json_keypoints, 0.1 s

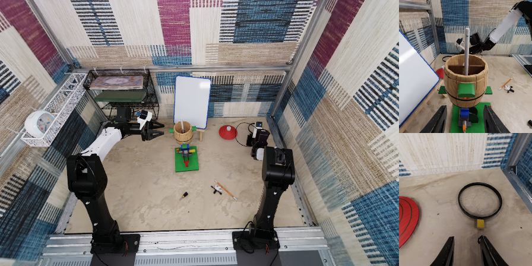R 543 -402 49, 86 -13 -49, -15 -99 0, 28. L 443 114 249, 7 -99 -15, -100 -7 0, 45. Camera -107 -65 902, 62 -1 -78, -2 -100 -1
{"right": {"points": [440.0, -387.2, 108.2, 546.9, -378.5, 49.1, 539.7, -426.3, 48.8]}, "left": {"points": [434.7, 232.6, 267.5, 410.3, 112.1, 249.1, 475.1, 116.4, 249.3]}}

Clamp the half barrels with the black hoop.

{"right": {"points": [438.9, -402.9, 95.1, 546.0, -402.3, 36.0, 535.5, -448.9, 35.7]}, "left": {"points": [435.0, 232.5, 267.7, 410.1, 112.0, 249.3, 475.8, 116.4, 249.6]}}
